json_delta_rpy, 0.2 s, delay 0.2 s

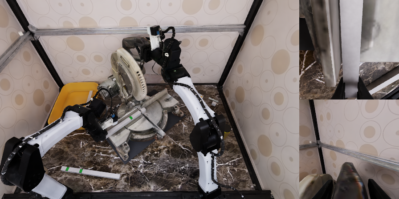R 553 -36 469, 76 64 11, 64 -76 -2, 57. L 273 177 111, 8 -10 -99, -76 -65 0, 20. Camera -129 -65 882, 64 0 -77, -1 -100 -1

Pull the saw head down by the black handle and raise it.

{"right": {"position": {"x": -12.1, "y": -10.7, "z": -5.7}, "rotation": {"roll": 0.2, "pitch": 0.2, "yaw": -0.1}, "grip": 0.60}, "left": {"grip": 0.00}}
